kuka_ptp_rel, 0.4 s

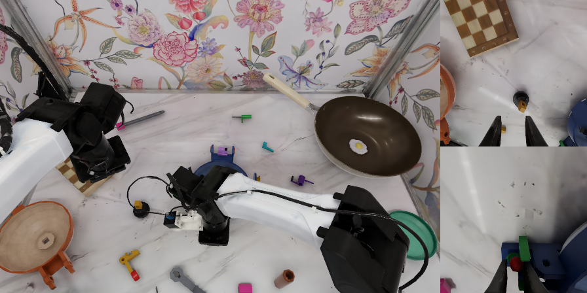R joints 55 117 87 -60 -2 -31, 211 10 35, -2 -1 -100, 100 -7 -2, 19. L joints -15 91 82 -71 -11 -44, 314 255 167, 21 14 -97, 51 -86 -1, 27. Camera 8 8 696, 58 -1 -81, 0 -100 1

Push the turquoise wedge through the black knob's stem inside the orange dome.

R: PTP_REL {A1 0.05, A2 -1.28, A3 2.22, A4 -2.89, A5 0.28, A6 1.31}
R: GRIP(18.4)
L: PTP_REL {A1 5.11, A2 -9.85, A3 -11.12, A4 3.94, A5 -0.81, A6 3.00}
L: GRIP(28.5)
